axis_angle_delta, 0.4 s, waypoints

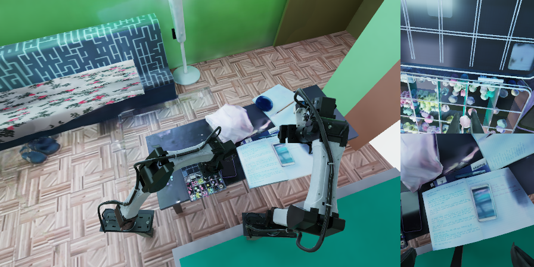R 277 -349 310, 47 1 -88, 2 -100 0, 92. L 219 -41 38, -4 6 -100, 44 -89 -8, 9. Camera -142 -20 993, 52 2 -85, 3 -100 -1

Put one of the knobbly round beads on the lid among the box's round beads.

right position: 0.0 0.0 0.0; rotation: -0.23 -0.63 0.74 0.1
left position: -0.2 -1.3 0.6; rotation: -0.78 -0.42 -0.46 3.7; gripper: 0.6
